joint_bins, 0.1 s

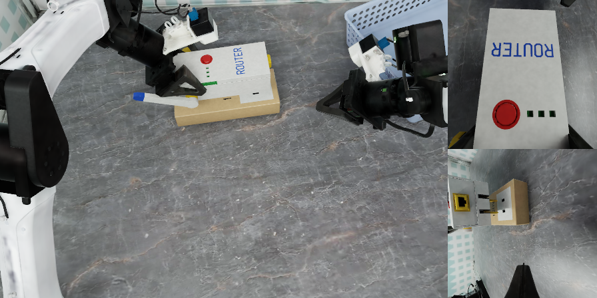R joints 14 112 68 -8 -41 33, 421 -90 84, 29 74 -61, 5 -64 -76, 0. L joints -8 132 115 -61 39 70, 473 137 110, 8 -64 -76, -99 -15 2, 73. Camera -1 5 713, 47 11 -88, 6 -99 -9

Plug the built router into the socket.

128 128 128 128 128 128 0 128 128 127 129 128 128 88
